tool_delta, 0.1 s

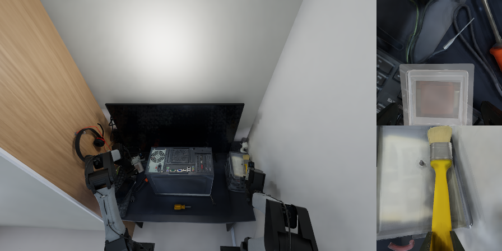R 323 811 369, 25 71 66, 97 -14 -22, 19. L -383 920 505, 22 95 23, 52 8 -85, 92. Camera 984, -1 71 70, 100 2 0

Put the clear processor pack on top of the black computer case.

R503501496500502500494 L498500505500500500500
